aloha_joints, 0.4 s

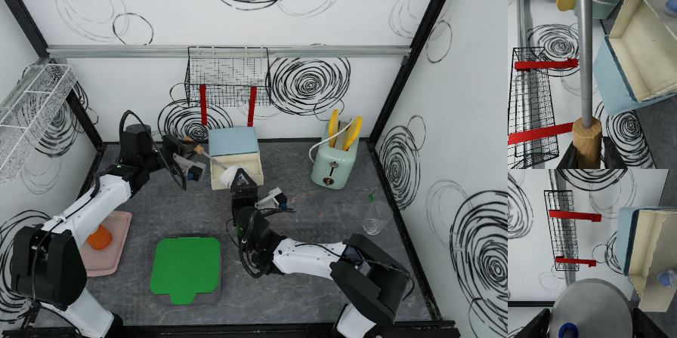R joints 53 92 45 48 46 91, 356 -30 244, 99 12 1, 1 2 -100, 74. L joints -13 96 77 -5 29 102, 467 110 268, 66 -66 -34, -24 25 -94, 22. Camera -132 -48 895, 63 -2 -77, -2 -100 1
[-0.221, 1.684, 1.345, -0.079, 0.507, 1.783, 0.25, 0.926, 1.609, 0.791, 0.836, 0.802, 1.584, 0.82]

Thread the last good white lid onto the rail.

[-0.221, 1.683, 1.344, -0.079, 0.509, 1.783, 0.00, 0.925, 1.610, 0.792, 0.836, 0.796, 1.584, 0.70]
